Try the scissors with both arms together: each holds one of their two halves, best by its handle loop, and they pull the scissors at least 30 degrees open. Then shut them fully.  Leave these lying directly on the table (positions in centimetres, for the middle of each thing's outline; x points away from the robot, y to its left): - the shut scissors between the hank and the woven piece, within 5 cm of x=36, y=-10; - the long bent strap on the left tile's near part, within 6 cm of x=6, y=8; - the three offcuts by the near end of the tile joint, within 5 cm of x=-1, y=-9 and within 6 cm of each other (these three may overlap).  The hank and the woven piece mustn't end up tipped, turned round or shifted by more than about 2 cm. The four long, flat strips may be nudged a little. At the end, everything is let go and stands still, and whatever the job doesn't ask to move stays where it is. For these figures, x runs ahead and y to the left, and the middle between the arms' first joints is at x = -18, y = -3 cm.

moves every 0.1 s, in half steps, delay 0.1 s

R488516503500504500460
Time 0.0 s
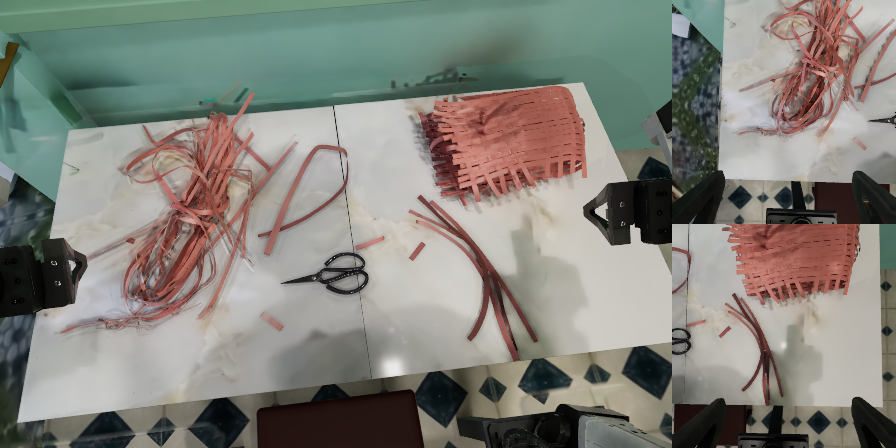C566 R589615311494589545599500512094 L415613290493586550599501514094

R474530506498506500460
R457550509498516500464
R449550512500524498485
R457542515504532498492
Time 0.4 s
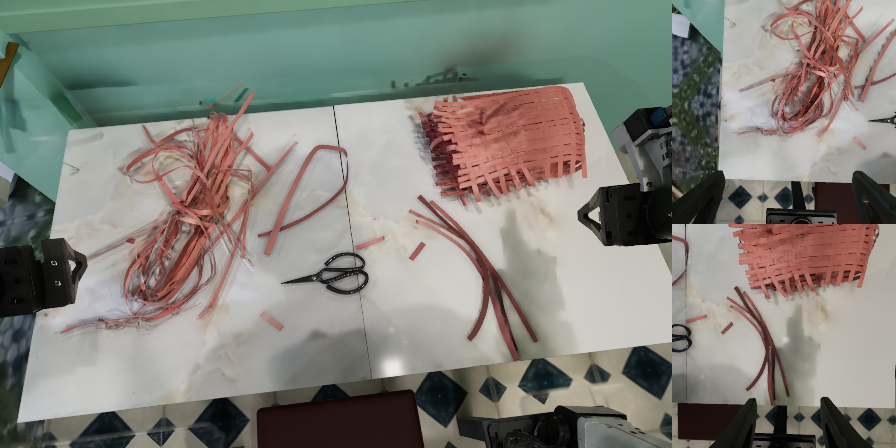C566 R581624311494592539599501512041 L415613290493586550599501514094

R461540519508538499500
R462544521508542499500
R458546521506542498500
R458548523506544498500
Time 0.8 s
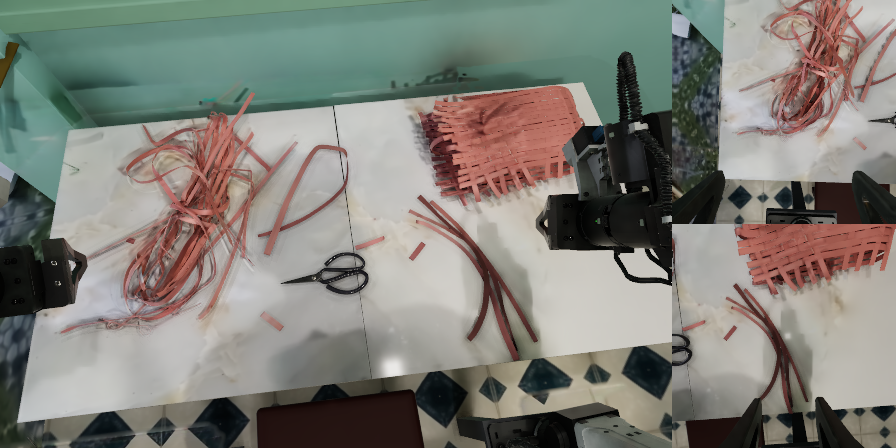C566 R573633312500592538600500500040 L415613290493586550599501514094

R458554527504544498500
R458564525502544498500
R456564525502544498500
R454564523502544498500
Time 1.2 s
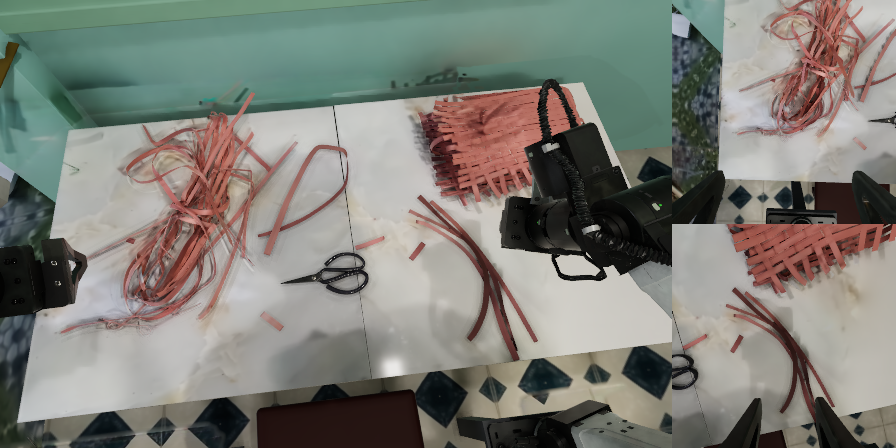C566 R564643315507593536599499484040 L415613290493586550599501514094

R454562523502542498500
R456564521502542498500
R457566519502542498500
R457564517502542498500
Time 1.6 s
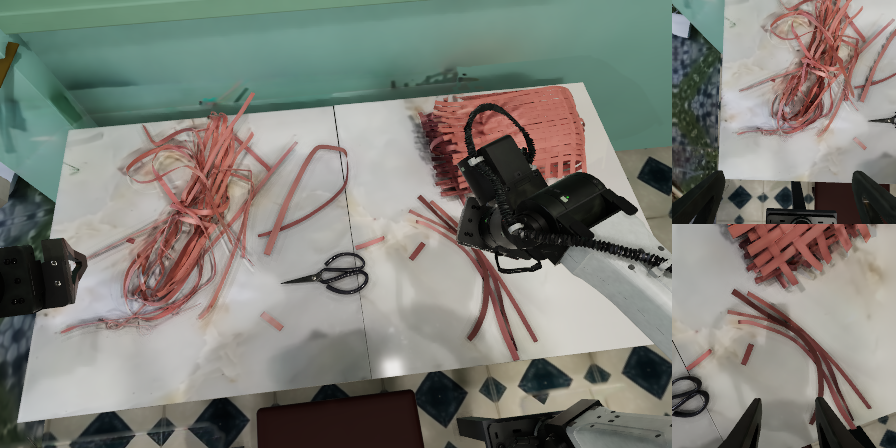C566 R555653318512594532595499468040 L415613290493586550599501514094

R455566517500540498500
R453564517500540498500
R453558519502540498500
R452548521506536498500
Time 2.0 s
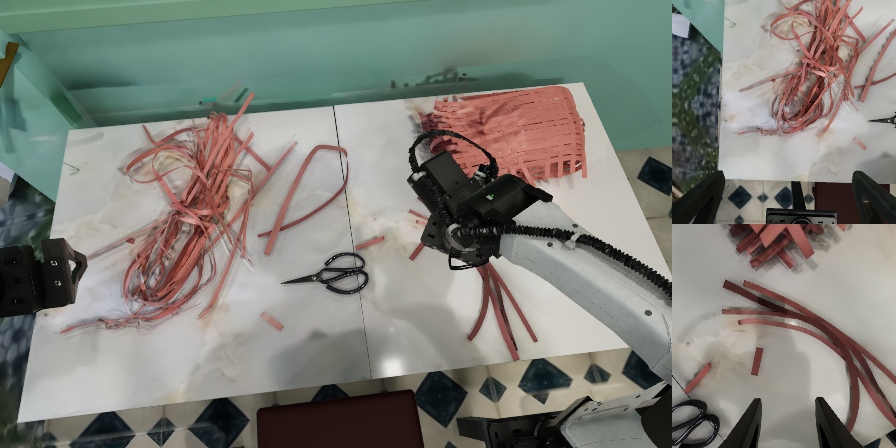C566 R547667319518595525588496453040 L415613290493586550599501514094

R458538523508532499500
R469530520508526499500
R475524516506522498500
R481518515506518496500
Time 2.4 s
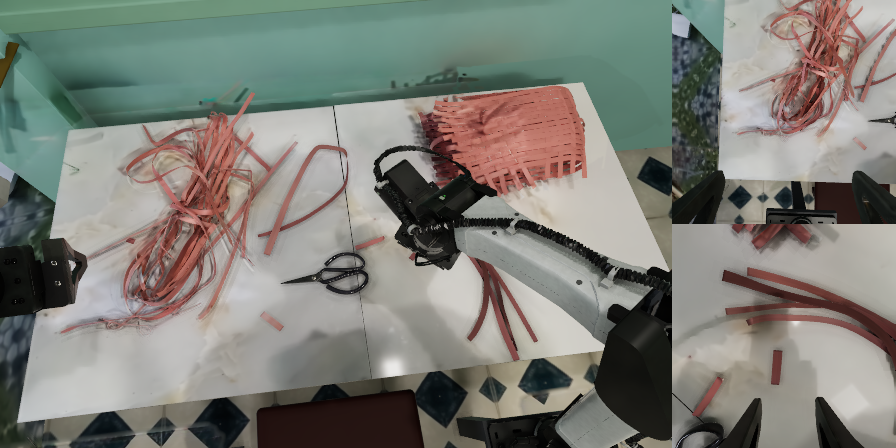C566 R541675321519595523582498443040 L415613290493586550599501514094

R485514513506514496500
R491512509506510496500
R495512508504506494500
R498512506504504494500
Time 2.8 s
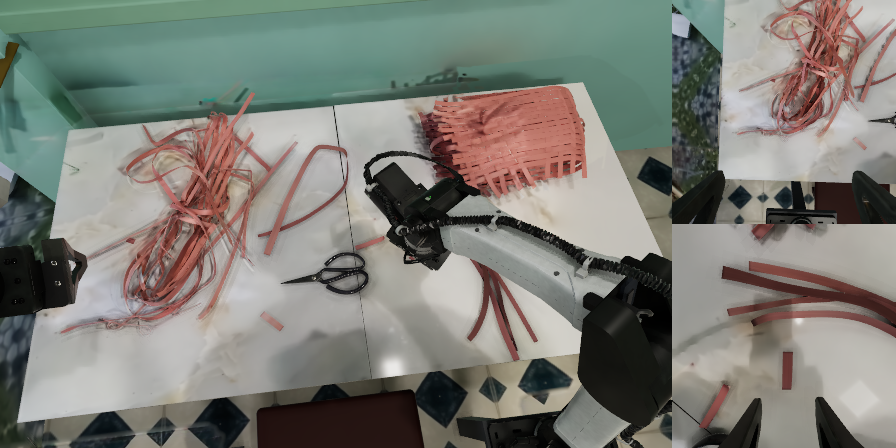C566 R538677322518595524579500439040 L415613290493586550599501514094

R500518502503504492500
R500520502503504492500
R502518498501502490500
R506514496501502490500
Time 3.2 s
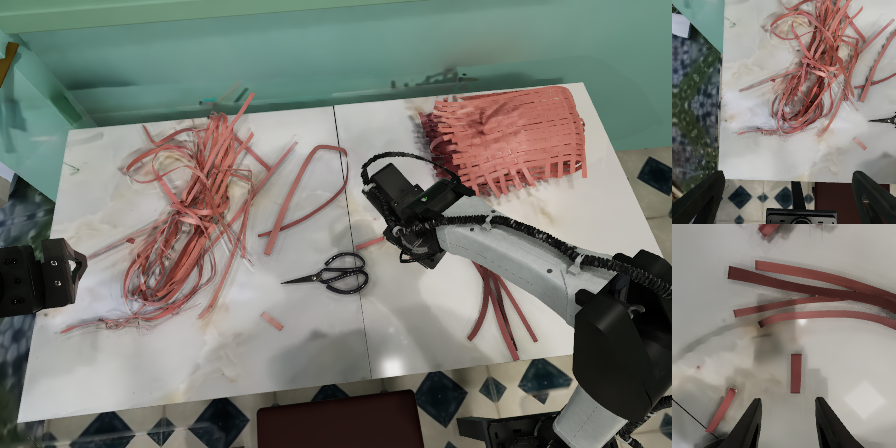C566 R537679323517595525579501439040 L415613290493586550599501514094

R508510495501502490500
R510506495501502490500
R511506493499502490500
R513506493499502490500
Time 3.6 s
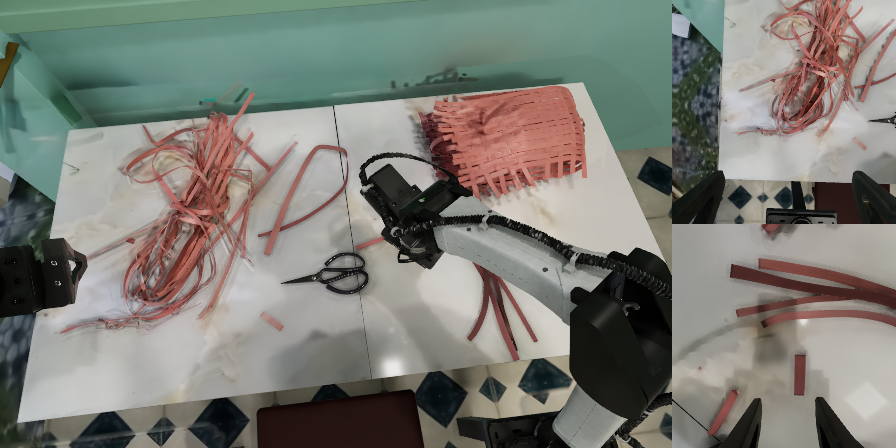C566 R536679324517595525579502439040 L415613290493586550599501514094

R511506493499502490500
R511506493499502492500
R509504493496502494500
R509502493
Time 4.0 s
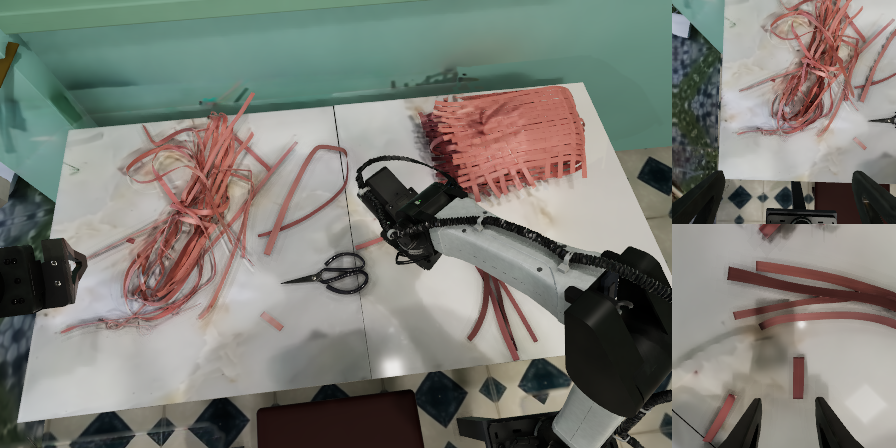C566 R537680323520594526578500438040 L415613290493586550599501514094

R507500492
R504498496
hold
hold
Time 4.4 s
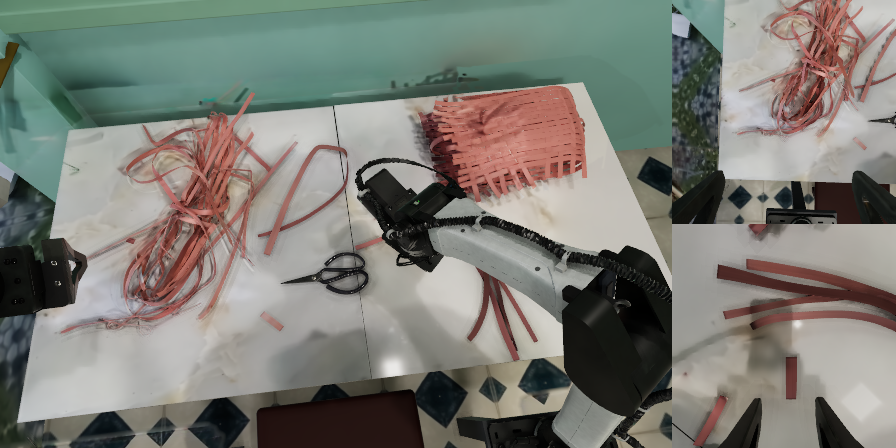C566 R538681322522594524578497438040 L415613290493586550599501514094

hold
R498498502
R498498504
R498496504
R498498502
R498498504
R498498504
R498498502
R498498502
R498498502
R498498502
R498498502
R500514504
R504528504
R504532504502502502500
R502540502
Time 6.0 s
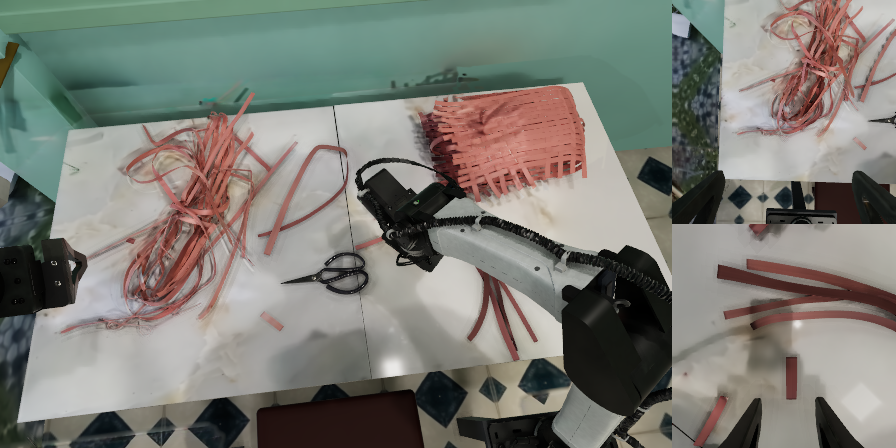C566 R537681323522594525578499438040 L415613290493586550599501514094

R506544498
R506540496
R506536496
R506532498
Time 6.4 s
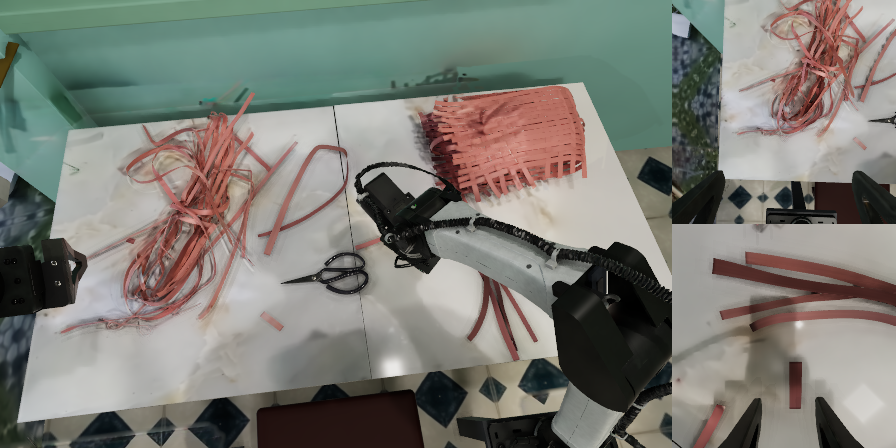C566 R537684323521594525578499438040 L415613290493586550599501514094

R506532496
R508532495
R508534495
R508534495
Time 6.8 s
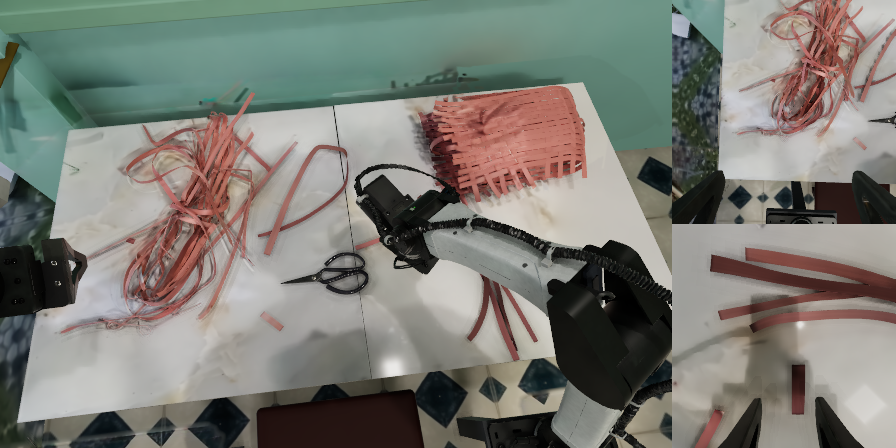C566 R537686323521594525578499438040 L415613290493586550599501514094

R508534495
R508534495
R508528495
R508524495
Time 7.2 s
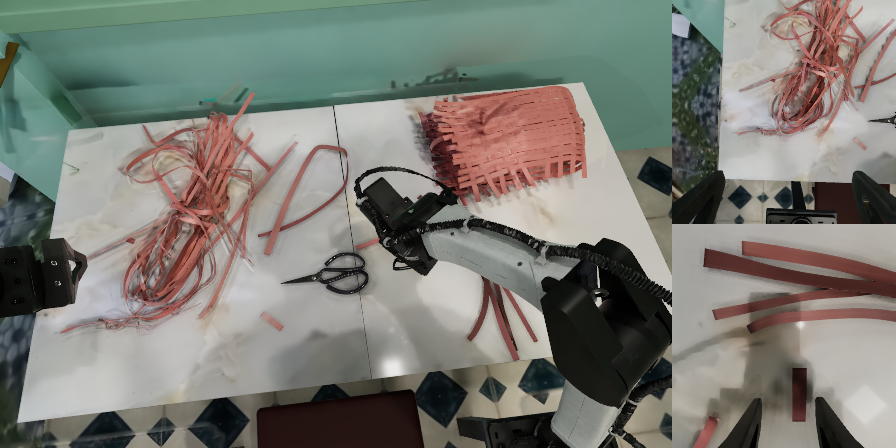C566 R537688324521594525578499438040 L415613290493586550599501514094

R508522495
R511522493
R511522493
R508518495
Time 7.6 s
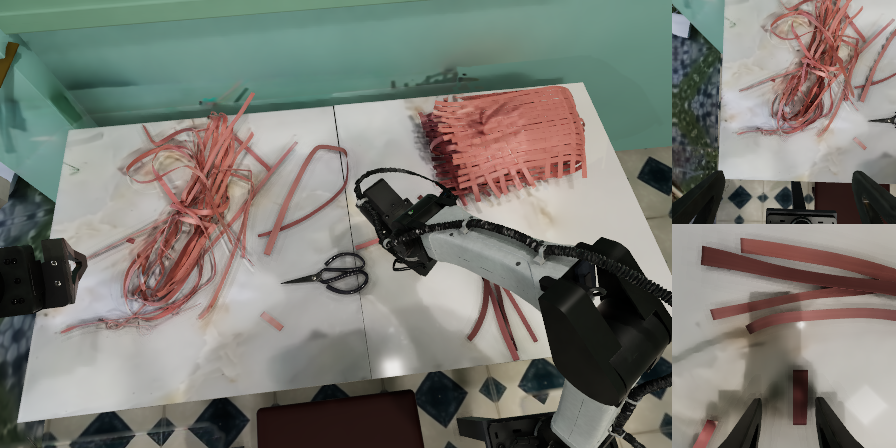C566 R537689323521594525578499438040 L415613290493586550599501514094

R506514496
R506514496
R498504502500500500460
R489492509502498502460
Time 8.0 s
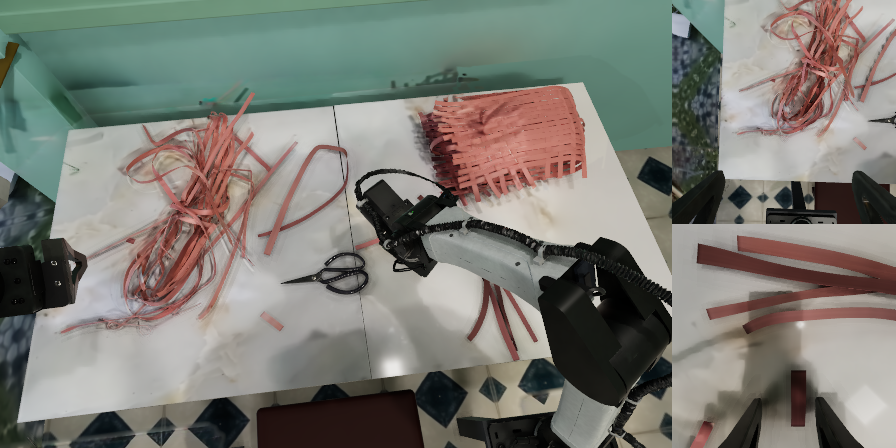C566 R538689323522594525578499438017 L415613290493586550599501514094

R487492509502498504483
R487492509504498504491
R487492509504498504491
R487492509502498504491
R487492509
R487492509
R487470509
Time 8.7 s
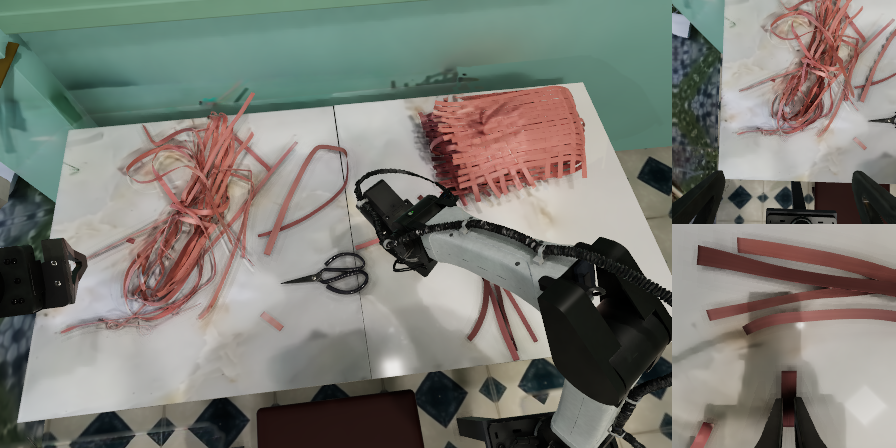C566 R537688324521594526578500438009 L415613290493586550599501514094

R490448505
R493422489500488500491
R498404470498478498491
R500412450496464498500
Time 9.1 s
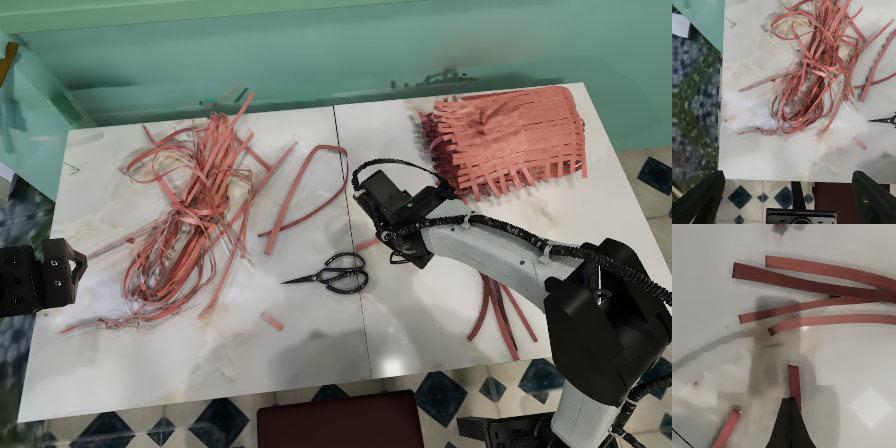C566 R536683325520594527579501439000 L415613290493586550599501514094

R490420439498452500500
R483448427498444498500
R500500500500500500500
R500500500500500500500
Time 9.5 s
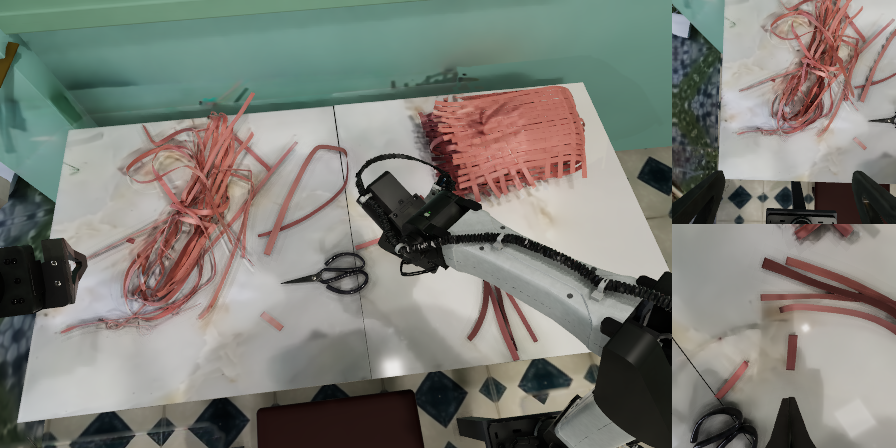C566 R533673319513594532590503456000 L415613290493586550599501514094

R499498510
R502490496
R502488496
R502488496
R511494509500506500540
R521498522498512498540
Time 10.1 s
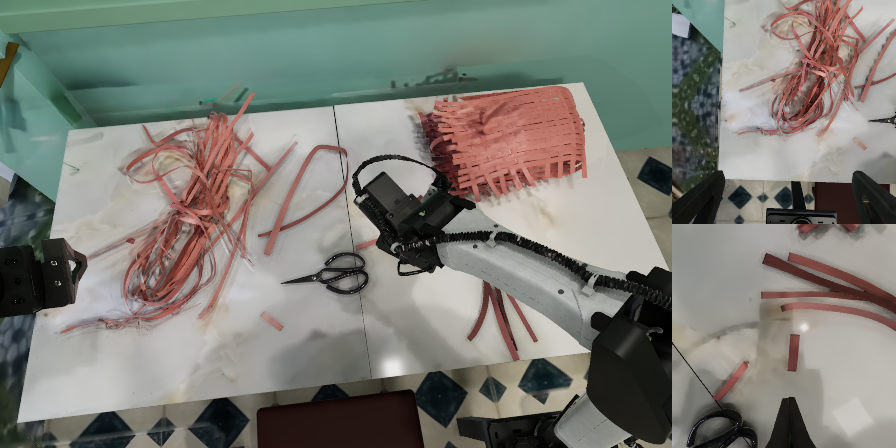C566 R533674321514594531588502453015 L415613290493586550599501514094

R524502528496514498525
R521504522496514498500
R518516507494510496500
R512522497492506495500
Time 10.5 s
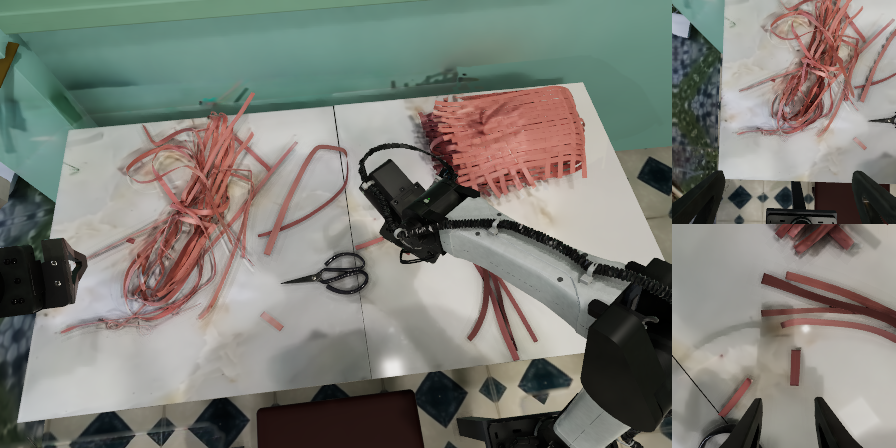C566 R535675325515594531586503449039 L415613290493586550599501514094

R510524499494506496500
R510524501494506496500
R510522503496508498500
R508522503498508498500
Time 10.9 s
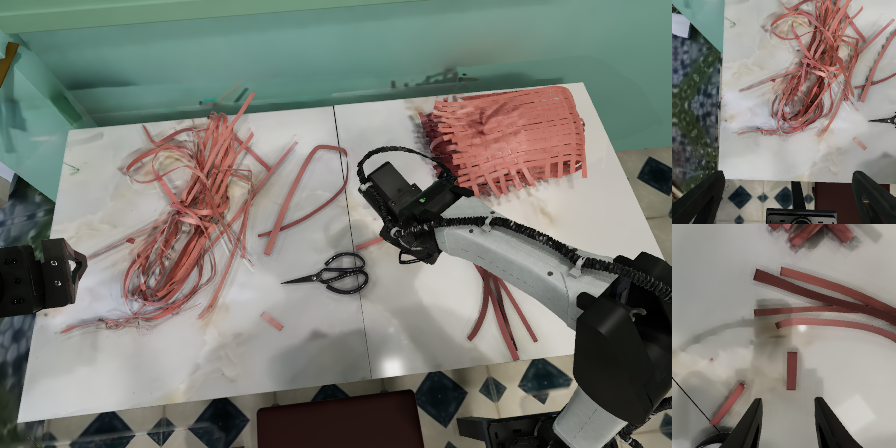C566 R536678325517594529586500448039 L415613290493586550599501514094

R508522505498508500500
R506518504498506500500
R506514502
R506512502
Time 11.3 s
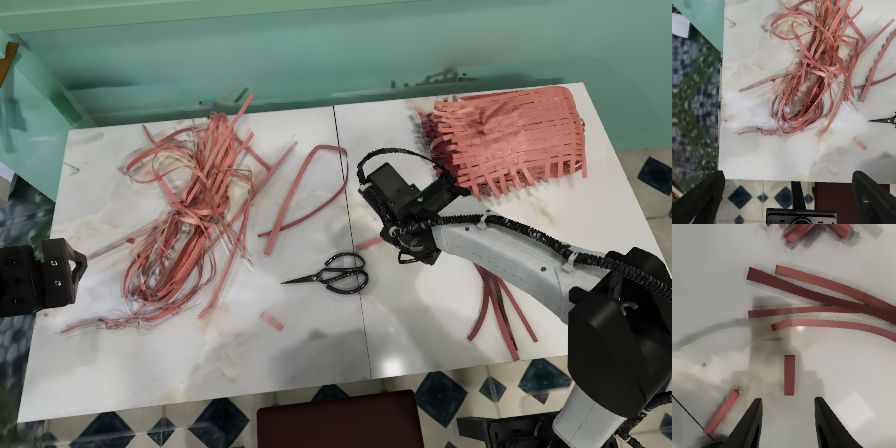C566 R536679325518594528585499447039 L415613290493586550599501514094

R504510502
R504510500
R504510500
R504508500
R502506500
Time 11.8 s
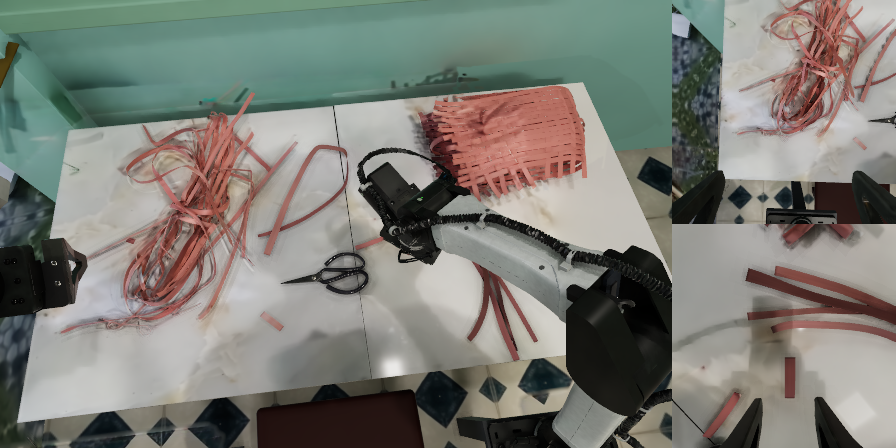C566 R536680326518594528584499446039 L415613290493586550599501514094

R502504498
hold
hold
hold
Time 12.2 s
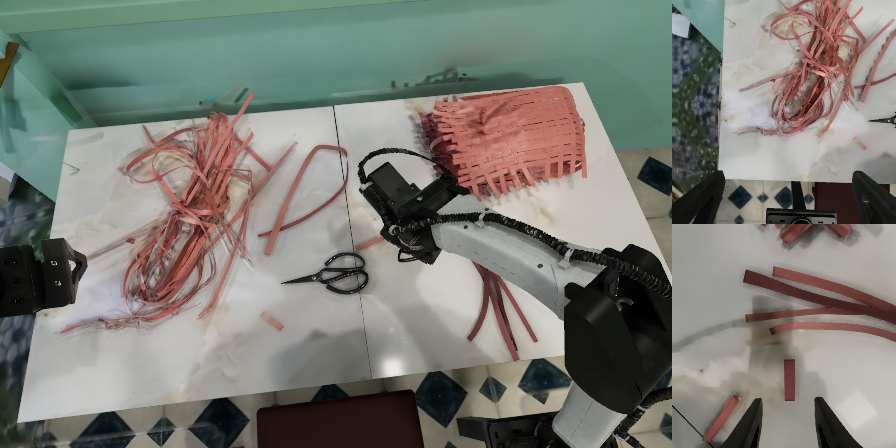C566 R536680326518594527584500445039 L415613290493586550599501514094

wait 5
R502516498
R504528500500502498500
R504530502
R502530504
R500524506
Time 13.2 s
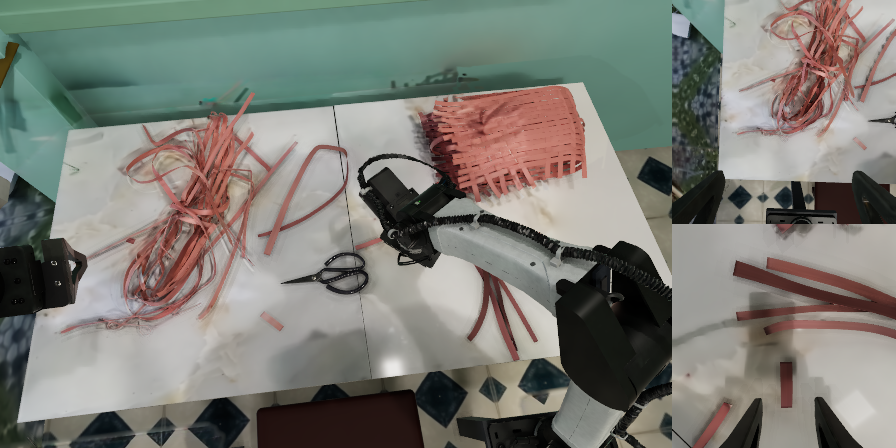C566 R537684325519595526584498445039 L415613290493586550599501514094

R500520506
R500514506
R502510504
R502510504
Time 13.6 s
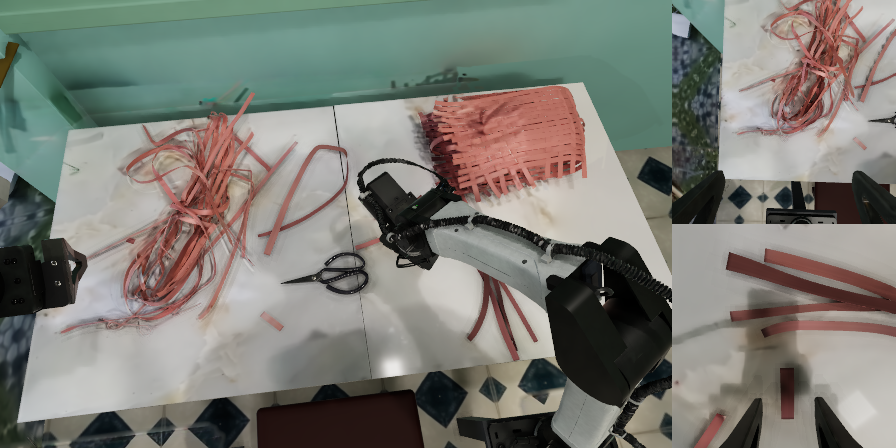C566 R537687325519595527584499445039 L415613290493586550599501514094

R502512504
R502514502
R502514502
R502512502
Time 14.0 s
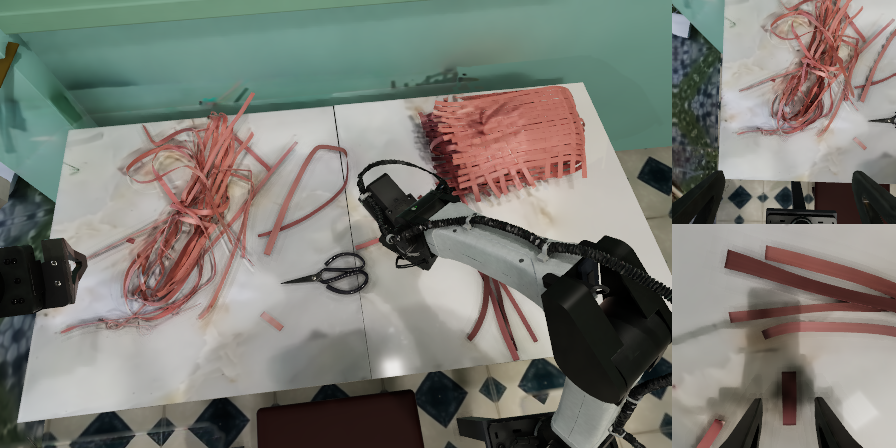C566 R537688326519595527583499445039 L415613290493586550599501514094

R502508502
R502506502
R502506502
R504506500
R504506500
R504506500
R504506500
R504506500
R502502498500500498460
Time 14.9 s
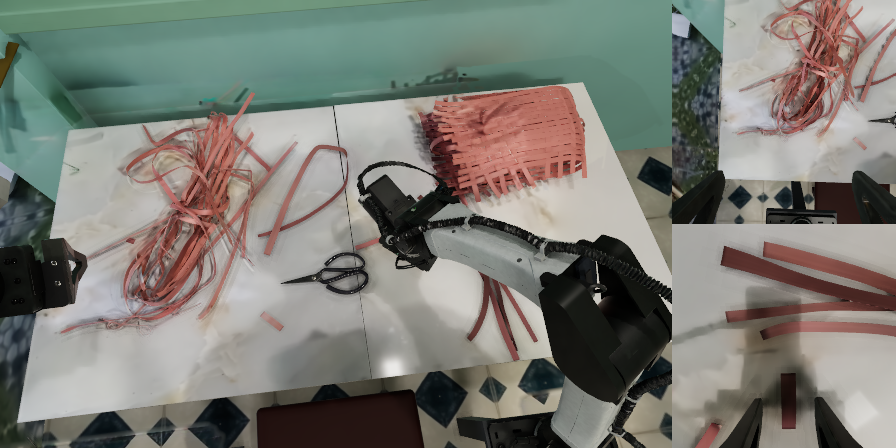C566 R537689326519595527583499445039 L415613290493586550599501514094

R502500498500500500460
R500500496500500500483
R502500496500500500491
R500498494500498500491
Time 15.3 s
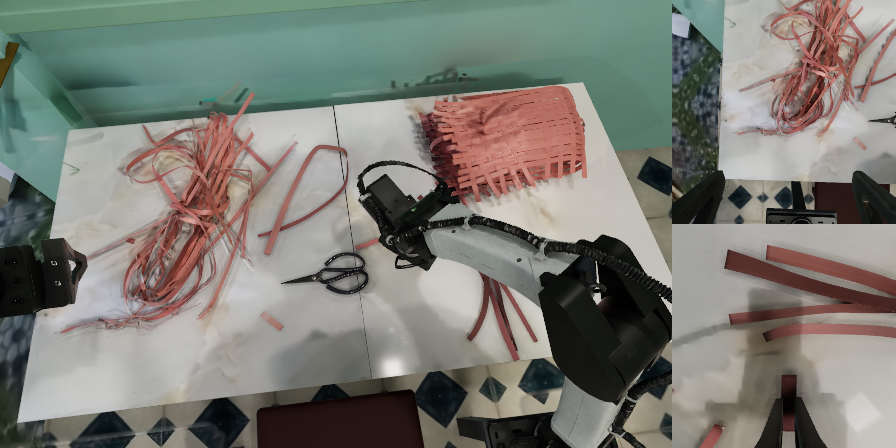C566 R537689326518594528583500445009 L415613290493586550599501514094

R501496492500498502491
R501496492
R501496492
R501474492
R501450492
R495422482500488500491
R492394469500478500491
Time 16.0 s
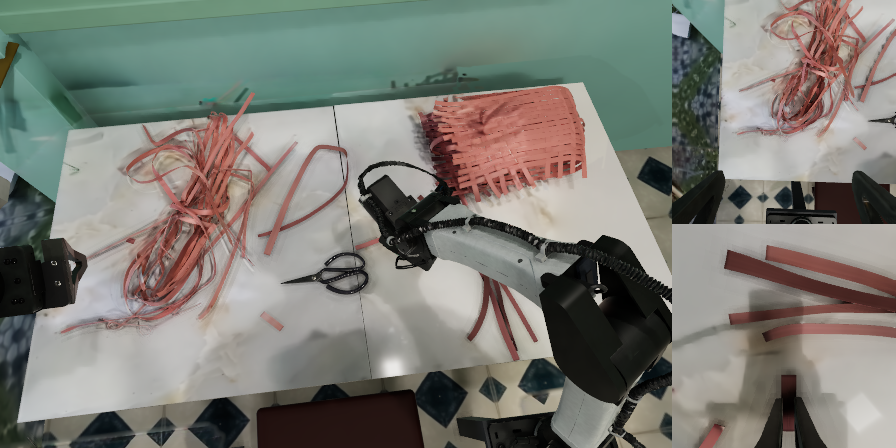C566 R537689325519594527583499445009 L415613290493586550599501514094

R481390459502462502491
R474402448504450504491
R469432432502440502491
R474462420496436498491
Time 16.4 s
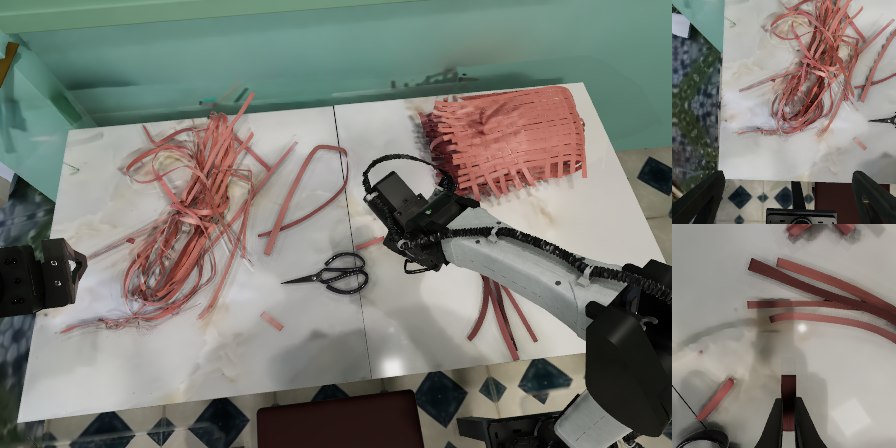C566 R536677319514594531591500459009 L415613290493586550599501514094

R471474424498436500491
R465472431502436502491
R462468435504436506491
R456464439505436508491
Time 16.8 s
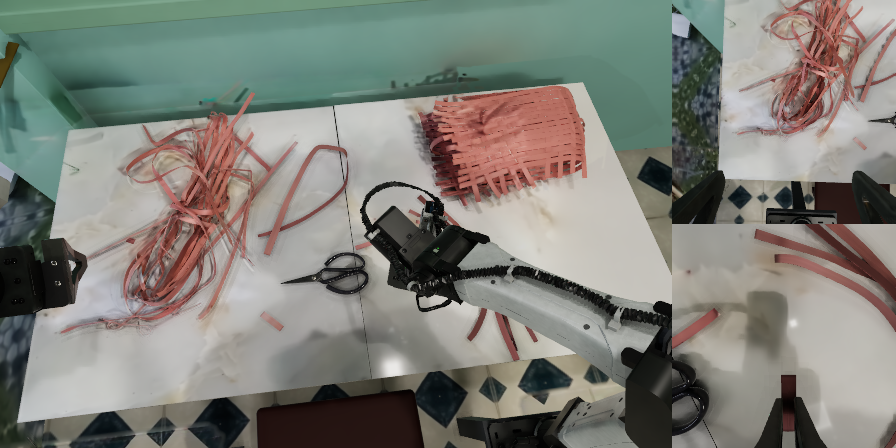C566 R534678306509595529599495486009 L415613290493586550599501514094

R456466439505436508491
R456468437505436508491
R458470435505436508491
R458470435505436508491
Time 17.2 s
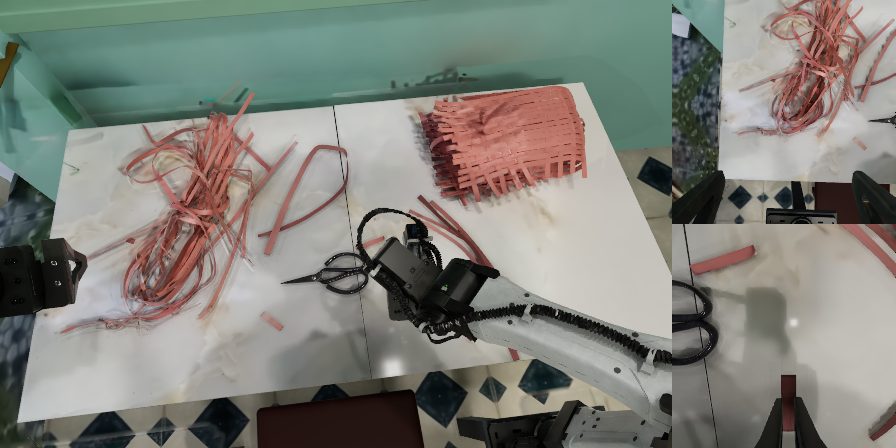C566 R531677296501595530599495514009 L415613290493586550599501514094

R458472435505436510491
R458476435505436510491
R460490437505436510491
R460502441505438510491
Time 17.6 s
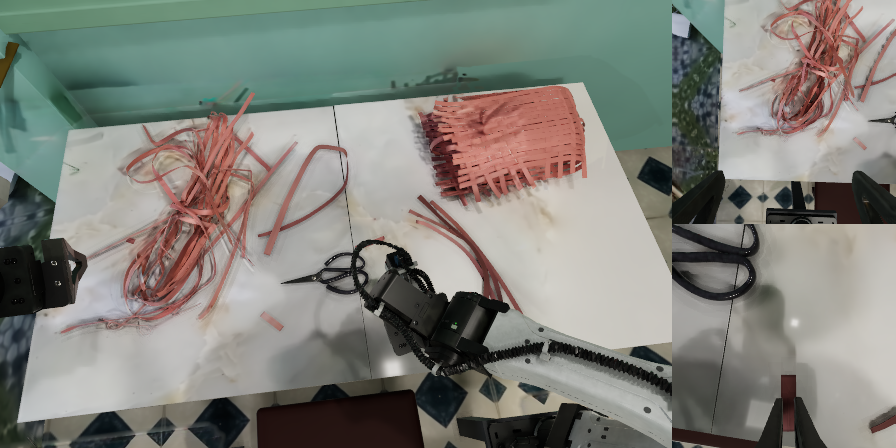C566 R528678286493596528591495540009 L415613290493586550599501514094

R463498459505452510491
R466502478505466512491
R465502491505478514491
R470510494505482514491
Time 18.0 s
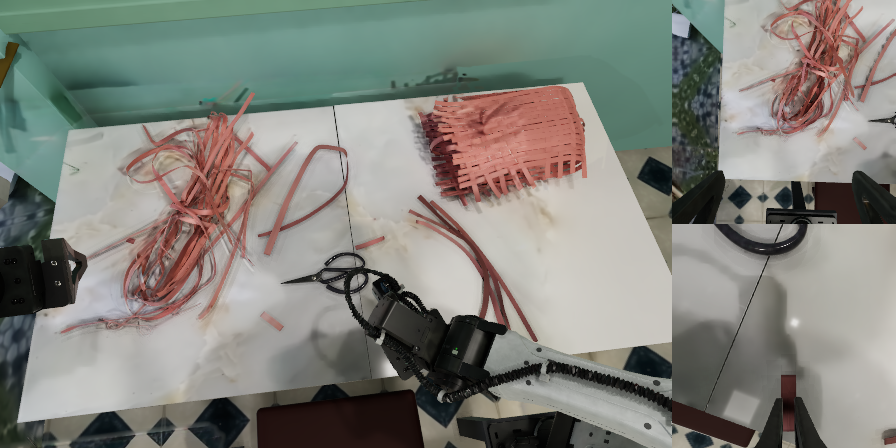C566 R527683281489596526584495554009 L415613290493586550599501514094

R470512494503484512491
R470504494503486510491
R470500496503488510491
R472496496503488510491
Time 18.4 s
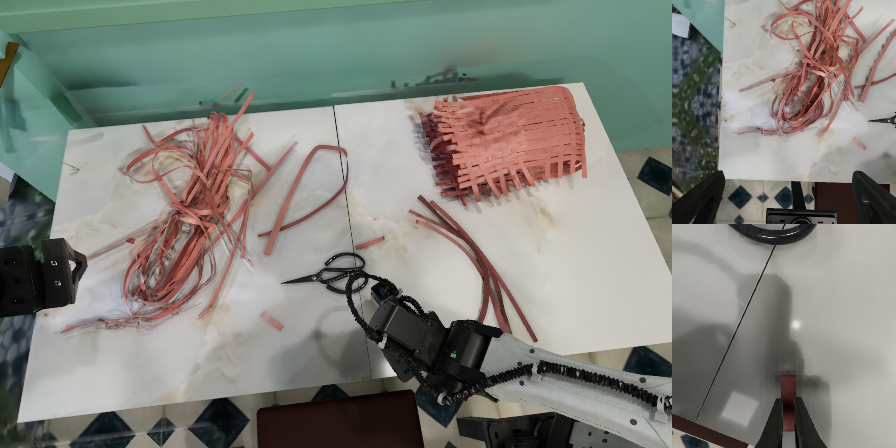C566 R526686280487595527583496556009 L415613290493586550599501514094

R476500494503490508491
R478502494501490508491
R478502494501490508491
R476500494501490508491
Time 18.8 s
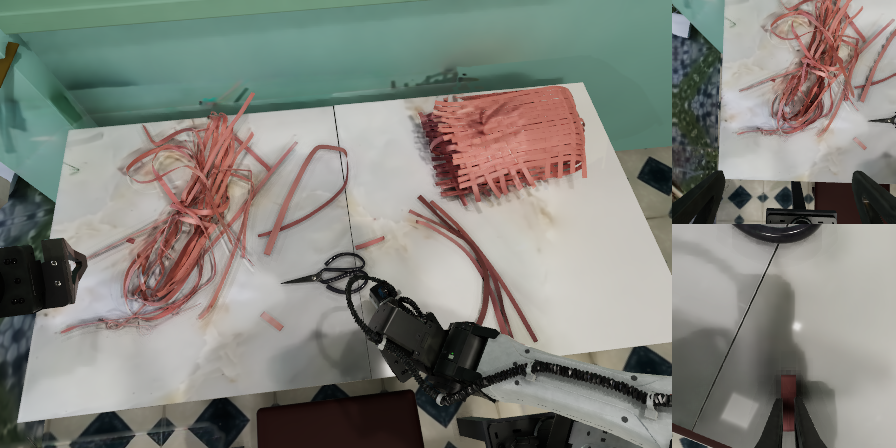C566 R526688280487595527583496556009 L415613290493586550599501514094

R476500496501490508491
R476500494501490508491
R480500493502490506491
R485498491502490504491
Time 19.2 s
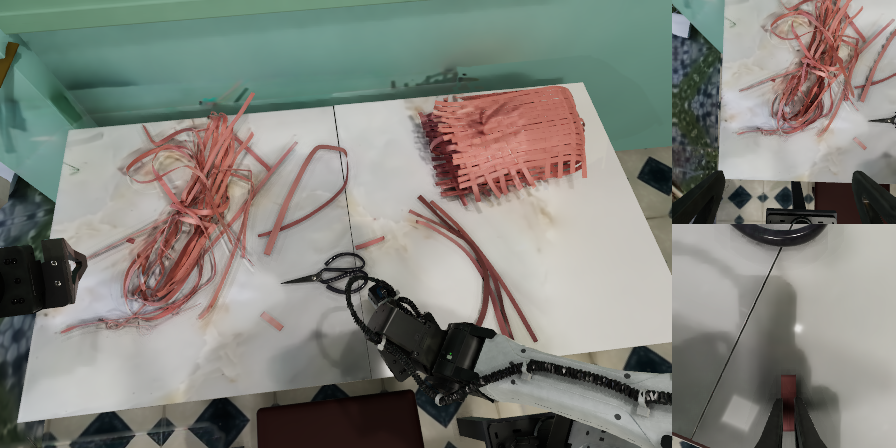C566 R525689281485595528583497556009 L415613290493586550599501514094

R487498491500490504491
R487498491500490504491
R487498489500490502491
R489498489500490502491
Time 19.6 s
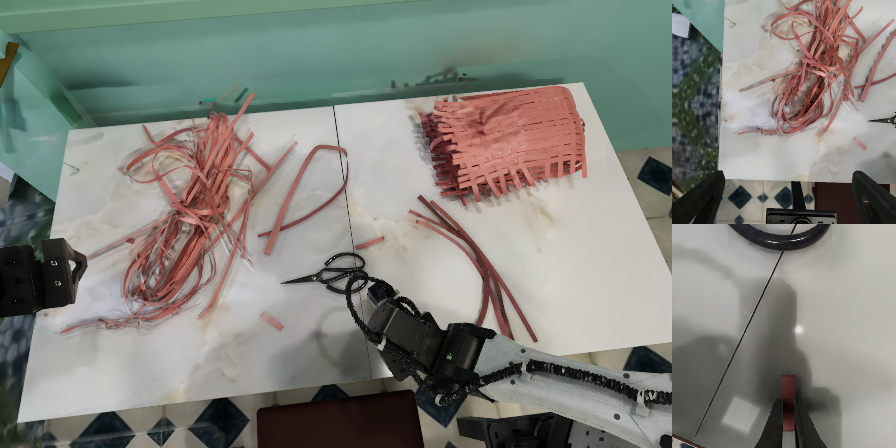C566 R524689281484595528583497556009 L415613290493586550599501514094

R489498489500490502491
R489498491500492502491
R491498491498492502491
R494498494
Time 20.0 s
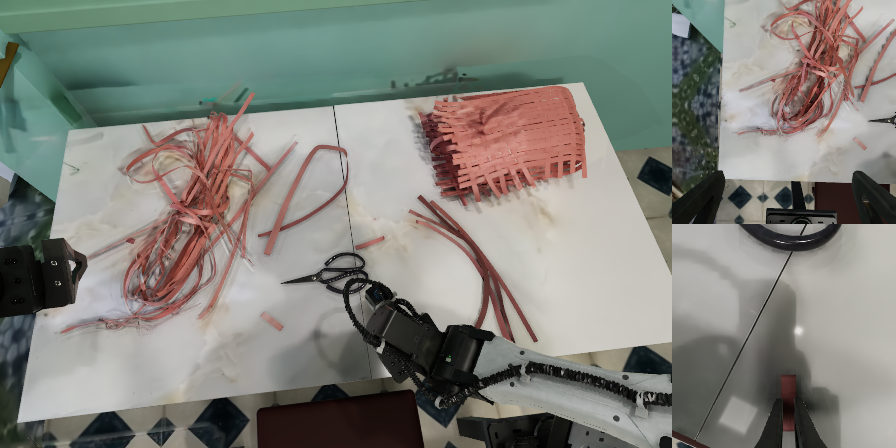C566 R524689280483594528581497559009 L415613290493586550599501514094

R496498496
R496498498
hold
R498490498498500502531
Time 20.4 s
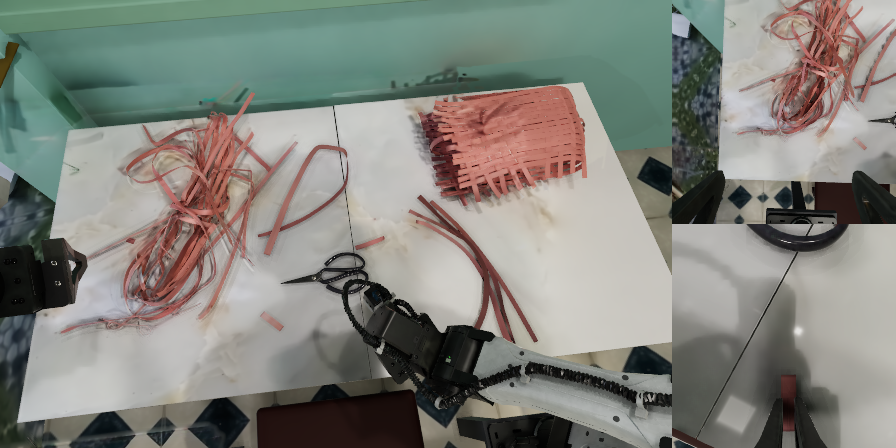C566 R523689280483594528580496560009 L415613290493586550599501514094

R498482498498500502531
R498458498498500502523
R500436500
R473404508502498500500
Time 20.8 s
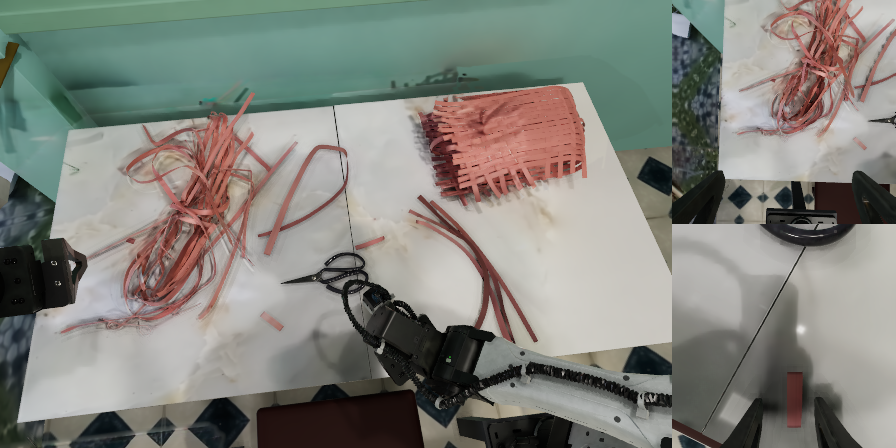C566 R524688278484596525579498561039 L415613290493586550599501514094

R445378518502496502500
R422400523500492500500
R424442519496490494500
R433486511493488485500
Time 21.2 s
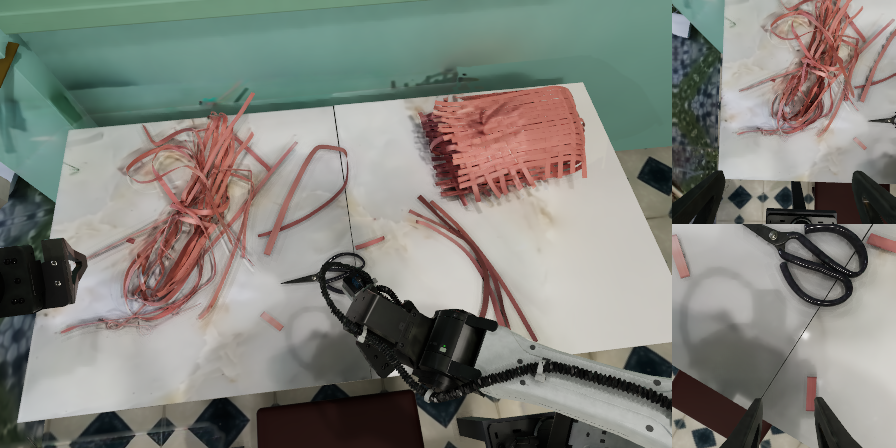C566 R510673282477594525577501564039 L415613290493586550599501514094

R460496505493490485500
R449484510497490490500
R435476517496490494500
R416478520496488494500
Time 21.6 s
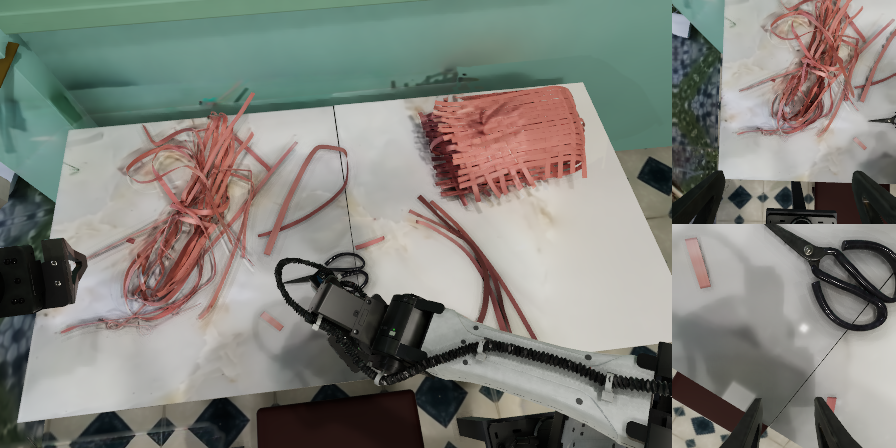C566 R501675283483597519572499569039 L415613290493586550599501514094

R439484516498490494500
R445486514497488492500
R443486514497488490500
R424484519497486492500
